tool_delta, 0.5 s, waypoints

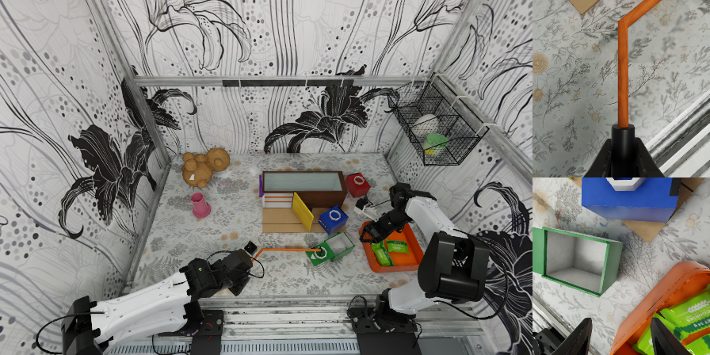R 362 805 399, -36 93 3, 76 27 59, 55. L -83 816 270, 28 88 39, 76 4 -64, 17. Camera 908, 0 77 64, 100 0 0

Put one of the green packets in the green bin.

R480536490485506574499 L500500500500500500483
